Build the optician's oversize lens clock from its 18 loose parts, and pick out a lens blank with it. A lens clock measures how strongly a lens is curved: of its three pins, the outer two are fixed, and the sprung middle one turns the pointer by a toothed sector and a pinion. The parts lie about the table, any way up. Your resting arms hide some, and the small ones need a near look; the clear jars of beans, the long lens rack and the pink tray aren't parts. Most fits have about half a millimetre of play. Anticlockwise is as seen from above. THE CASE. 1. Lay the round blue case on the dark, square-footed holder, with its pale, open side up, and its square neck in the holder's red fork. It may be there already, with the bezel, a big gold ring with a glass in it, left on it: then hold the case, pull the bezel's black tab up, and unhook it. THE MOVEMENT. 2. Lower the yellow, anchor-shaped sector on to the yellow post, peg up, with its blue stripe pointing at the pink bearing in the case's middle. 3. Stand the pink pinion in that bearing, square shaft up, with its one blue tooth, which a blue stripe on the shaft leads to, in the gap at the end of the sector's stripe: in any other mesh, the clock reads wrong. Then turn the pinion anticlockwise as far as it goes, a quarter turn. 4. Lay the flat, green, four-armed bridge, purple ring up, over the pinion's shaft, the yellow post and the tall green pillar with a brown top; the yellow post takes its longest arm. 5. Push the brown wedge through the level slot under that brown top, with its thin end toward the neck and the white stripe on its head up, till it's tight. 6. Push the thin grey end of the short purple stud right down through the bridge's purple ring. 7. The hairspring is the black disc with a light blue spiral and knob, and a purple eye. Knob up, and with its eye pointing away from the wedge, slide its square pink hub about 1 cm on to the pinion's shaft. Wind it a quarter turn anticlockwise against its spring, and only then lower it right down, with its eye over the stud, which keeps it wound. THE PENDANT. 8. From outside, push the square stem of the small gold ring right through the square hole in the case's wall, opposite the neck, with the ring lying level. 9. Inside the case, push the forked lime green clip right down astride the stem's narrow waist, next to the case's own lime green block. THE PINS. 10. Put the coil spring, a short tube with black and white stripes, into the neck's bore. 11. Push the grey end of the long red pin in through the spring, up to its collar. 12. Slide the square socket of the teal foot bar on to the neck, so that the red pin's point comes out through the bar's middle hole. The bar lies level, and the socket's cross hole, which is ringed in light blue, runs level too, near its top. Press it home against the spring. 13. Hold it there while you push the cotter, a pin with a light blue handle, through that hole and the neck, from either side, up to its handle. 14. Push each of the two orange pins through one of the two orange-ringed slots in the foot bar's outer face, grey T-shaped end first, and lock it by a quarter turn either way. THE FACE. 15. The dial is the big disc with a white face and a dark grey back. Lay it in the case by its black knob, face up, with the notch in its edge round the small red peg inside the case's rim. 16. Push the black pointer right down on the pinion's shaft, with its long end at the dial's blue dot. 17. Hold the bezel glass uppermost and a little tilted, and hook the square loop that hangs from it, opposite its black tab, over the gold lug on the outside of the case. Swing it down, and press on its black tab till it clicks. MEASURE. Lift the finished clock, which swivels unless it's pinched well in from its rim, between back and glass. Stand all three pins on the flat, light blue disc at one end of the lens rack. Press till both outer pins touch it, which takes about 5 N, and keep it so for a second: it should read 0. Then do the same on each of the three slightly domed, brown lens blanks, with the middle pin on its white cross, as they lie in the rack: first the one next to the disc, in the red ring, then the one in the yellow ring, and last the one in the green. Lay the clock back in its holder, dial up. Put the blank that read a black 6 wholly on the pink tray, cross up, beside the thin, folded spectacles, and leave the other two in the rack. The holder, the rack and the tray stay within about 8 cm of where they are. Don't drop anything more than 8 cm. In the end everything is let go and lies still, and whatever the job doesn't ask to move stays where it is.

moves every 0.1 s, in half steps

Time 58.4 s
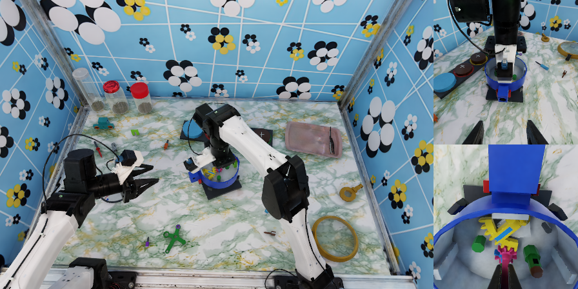C557 R499699359500600501456499590007 L454669336584534543546499411043

R498506500498486500494
R500506500498492498494
R498506500500494500494
R498506500
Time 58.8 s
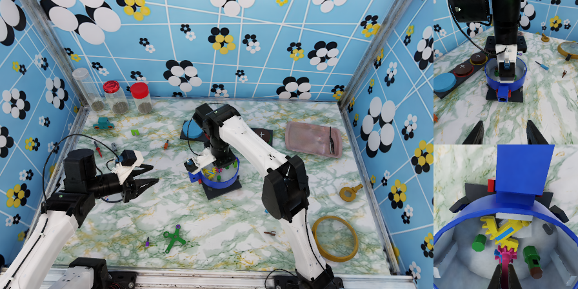C557 R499699359500600501453499588007 L454669336584534543546499411043

R500506500
R500506500
R500506500
R500504500
